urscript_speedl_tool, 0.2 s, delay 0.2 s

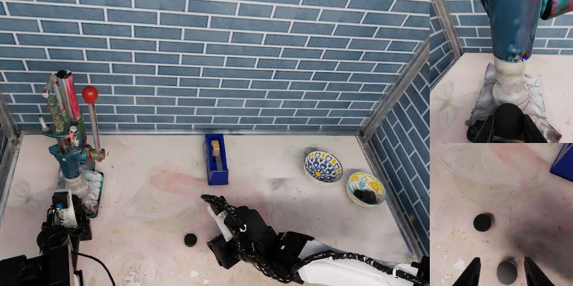R 129 809 364, -39 78 49, 79 1 61, 50. L -239 823 436, -16 22 96, 99 0 17, 33. Camera 888, 11 77 63, 99 -14 0

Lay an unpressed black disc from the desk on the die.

speedl(in_tool([0.057, -0.044, 0.036, -0.01, -0.36, -0.02]), a=5) # right
rq_move(109) # right
speedl(in_tool([0.000, 0.000, 0.000, 0.00, 0.00, 0.00]), a=5) # left
rq_move(202) # left
